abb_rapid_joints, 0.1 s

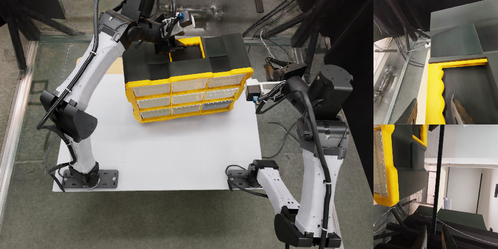R joints -2 48 76 -47 -23 -96, 246 -249 404, 88 37 -29, 27 9 96, 16. L joints -30 111 123 -55 32 43, 386 -22 320, 27 -77 -58, -96 -16 -23, 39. Camera -127 1 934, 35 -5 -93, -1 -100 5
T_ROB_R: MoveAbsJ [-2.1,47.6,75.8,-47.1,-23.4,-95.6], vmax, fine, tool0;
T_ROB_R: g_MoveTo 16.3;
T_ROB_L: MoveAbsJ [-30.5,110.9,122.5,-55.1,32.2,42.8], vmax, fine, tool0;
T_ROB_L: g_MoveTo 39.2;

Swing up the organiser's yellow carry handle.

T_ROB_R: MoveAbsJ [-2.0,48.1,75.8,-47.6,-23.0,-95.8], vmax, fine, tool0;
T_ROB_L: MoveAbsJ [-30.7,111.1,121.8,-55.3,31.9,43.0], vmax, fine, tool0;
T_ROB_L: g_MoveTo 39.6;
